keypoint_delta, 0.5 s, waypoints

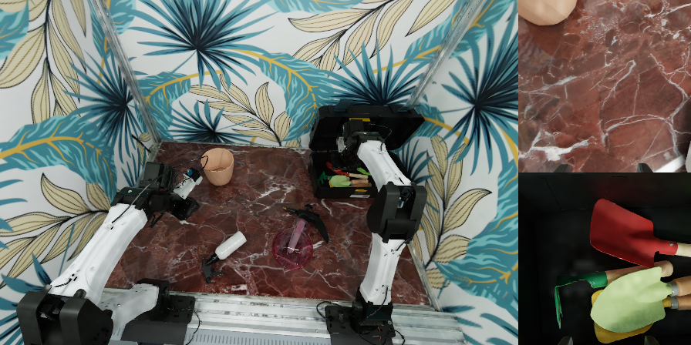R 346 675 595, 7 92 39, 100 -7 -2, 44. L -203 644 388, 31 83 46, 83 -1 -55, 42. Camera 817, 2 77 63, 100 -3 0

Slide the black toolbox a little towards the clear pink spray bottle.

R428506496486498502496502501 L500500500496500503504500498
